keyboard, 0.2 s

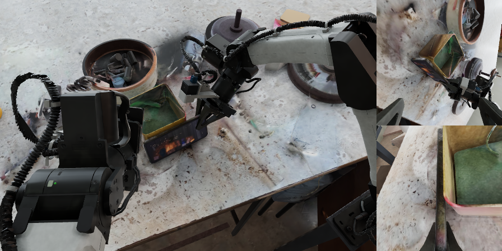R 26 607 376, -57 62 -53, -47 28 84, 9. L -110 444 240, 1 75 66, 11 -66 74, 94. Camera 662, 0 85 52, 100 0 0

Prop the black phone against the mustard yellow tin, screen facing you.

R> f6 s1 x9
